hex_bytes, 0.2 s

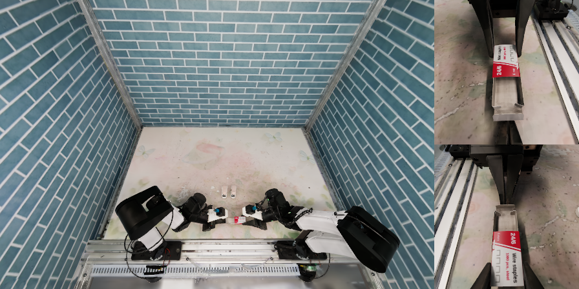R 136 847 252, -84 55 -2, -1 3 100, 31. L 39 866 250, 86 51 -2, -2 -1 -100, 3. Camera 884, 1 77 63, 100 -1 0

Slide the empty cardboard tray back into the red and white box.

800800800800800800AEE8388007E581B7F57F4F78
